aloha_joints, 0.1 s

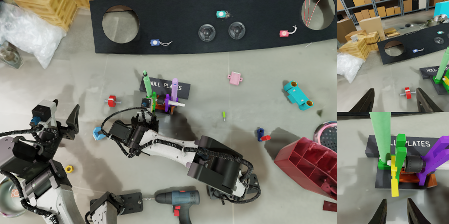R joints 58 117 79 -38 49 69, 325 56 85, 73 -26 -64, -31 -95 4, 29. L joints 34 57 42 -2 52 23, 322 289 296, 93 -31 -18, -34 -92 -16, 59. Camera 87 17 829, 30 -5 -95, -15 -99 0
[0.598, 0.999, 0.739, -0.042, 0.899, 0.406, 0.63, 1.019, 2.040, 1.378, -0.661, 0.857, 1.200, 0.31]

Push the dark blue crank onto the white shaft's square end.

[0.598, 0.999, 0.739, -0.042, 0.899, 0.406, 0.64, 1.039, 2.016, 1.425, -0.743, 0.849, 1.261, 0.31]
